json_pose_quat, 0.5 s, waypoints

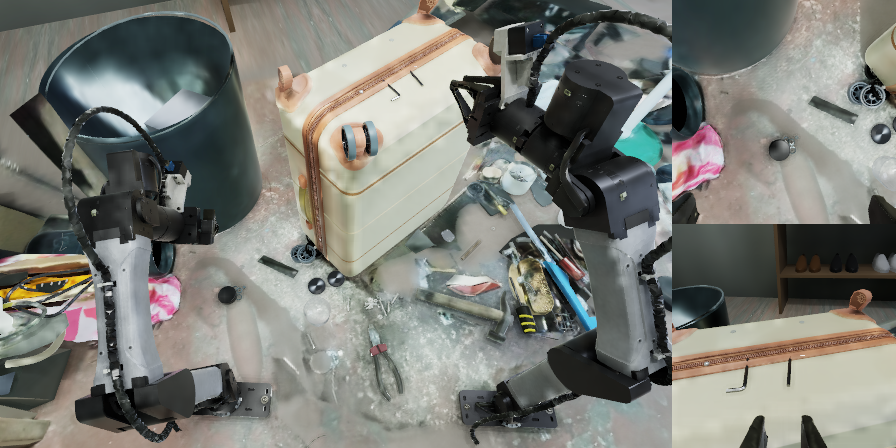R 375 -119 567, 85 51 -13, 51 -86 -6, 21. L 272 352 310, 45 -2 -89, -1 -100 2, 93. Camera -87 45 932, 52 3 -86, 3 -100 -2
{"right": {"position": [0.375, -0.119, 0.567], "rotation": [0.195, -0.728, -0.181, -0.631], "gripper": 0.021}, "left": {"position": [0.272, 0.352, 0.310], "rotation": [0.011, 0.973, -0.001, 0.232], "gripper": 0.093}}

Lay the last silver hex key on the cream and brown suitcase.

{"right": {"position": [0.377, -0.118, 0.567], "rotation": [0.194, -0.728, -0.178, -0.633], "gripper": 0.022}}
